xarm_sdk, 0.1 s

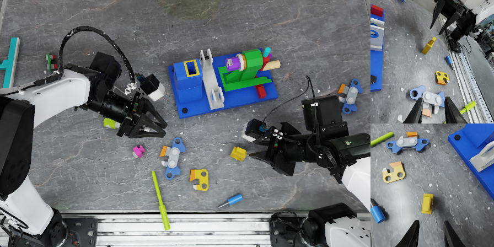R 185 -172 85, 18 60 -78, 95 -32 -2, 32. L 234 55 95, -32 -88 -36, -84 9 53, 30. Camera 3 6 815, 32 -1 -95, -1 -100 1
right.set_servo_cartesian([185.1, -171.6, 85.1, -178.8, -38.6, 70.8])
right.set_gripper_position(292)
left.set_servo_cartesian([234.1, 54.6, 94.9, 123.9, -50.0, -47.5])
left.set_gripper_position(267)

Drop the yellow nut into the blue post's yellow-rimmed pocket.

right.set_servo_cartesian([183.1, -166.7, 87.7, -180.2, -44.8, 74.7])
left.set_gripper_position(270)
